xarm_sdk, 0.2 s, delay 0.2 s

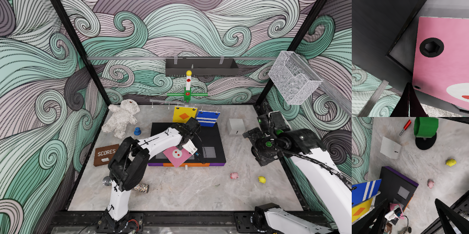R 249 -273 231, 42 -5 -91, -84 -39 -37, 96. L 374 22 74, 45 -3 -89, -62 72 -33, 0. Camera -55 59 792, 65 0 -76, 0 -100 0
right.set_servo_cartesian([249.3, -273.3, 230.7, -157.9, -11.7, -69.7])
right.set_gripper_position(845)
left.set_servo_cartesian([374.5, 21.7, 74.4, -159.8, 17.7, -132.9])
left.set_gripper_position(0)

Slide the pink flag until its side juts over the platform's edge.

right.set_servo_cartesian([249.3, -273.2, 230.7, -158.0, -11.7, -69.6])
right.set_gripper_position(846)
left.set_servo_cartesian([359.7, 46.9, 74.9, -162.7, 17.2, -133.5])
